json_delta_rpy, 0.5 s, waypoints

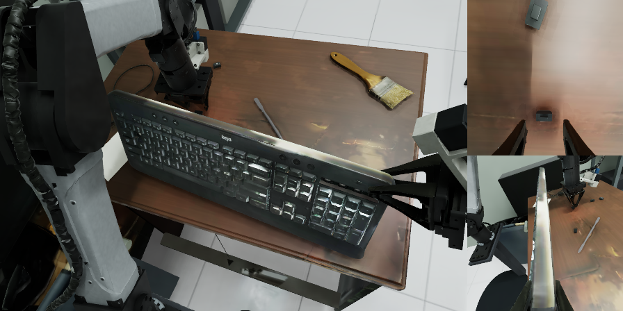R 261 -44 169, 2 94 -33, 97 -10 -23, 23. L 403 318 32, 4 0 -100, 12 -99 0, 39. Camera 72 9 570, 39 31 -87, 35 -92 -17

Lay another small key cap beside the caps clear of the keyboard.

{"right": {"position": {"x": -0.3, "y": 0.0, "z": 0.0}, "grip": 0.13}, "left": {"position": {"x": -3.9, "y": -0.8, "z": -16.3}, "rotation": {"roll": -0.5, "pitch": 2.1, "yaw": 0.0}, "grip": 0.10}}
